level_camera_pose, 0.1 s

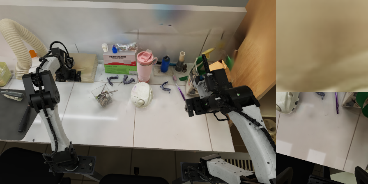R 252 635 328, -11 93 36, 98 3 21, 94. L -401 840 616, 4 97 23, 100 -3 -5, 94. Camera 884, 0 85 53, 100 0 0
R563659332489593536598503521094 L400710404504597523600497495094

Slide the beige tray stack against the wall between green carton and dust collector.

R565657329492594534598501520094 L399710409502596528600499495094
